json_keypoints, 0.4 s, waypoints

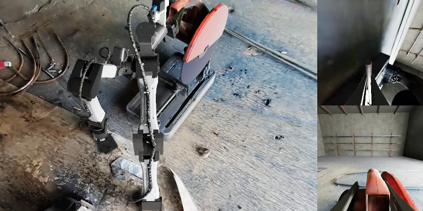R 389 202 552, 92 32 24, 32 -95 2, 54. L 341 389 77, 78 9 -62, 59 21 78, 10. Camera -89 -385 1169, 29 42 -86, 82 -57 0
{"right": {"points": [278.7, 163.4, 523.1, 376.5, 236.6, 551.8, 400.6, 166.7, 553.0]}, "left": {"points": [247.2, 378.8, 151.5, 349.7, 392.5, 88.7, 331.9, 386.2, 65.4]}}

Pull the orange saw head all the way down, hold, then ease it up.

{"right": {"points": [278.0, 159.0, 521.6, 378.3, 229.7, 545.9, 400.4, 162.5, 547.0]}, "left": {"points": [247.2, 378.6, 151.5, 346.6, 391.5, 84.8, 334.8, 387.3, 69.3]}}
